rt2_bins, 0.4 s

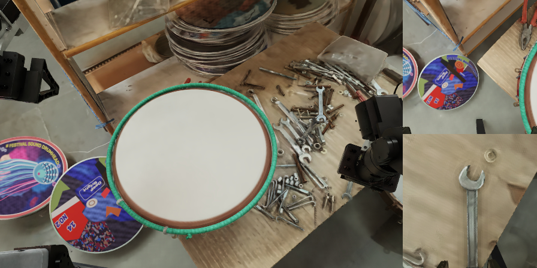R 299 -277 54, 28 -9 -96, -31 -95 0, 31. L 273 350 313, 48 0 -88, -2 -100 -2, 92. Camera -8 -26 655, 53 15 -84, 15 -98 -8

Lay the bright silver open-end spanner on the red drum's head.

0 136 125 112 128 128 128 171 128 128 128 128 128 128 0
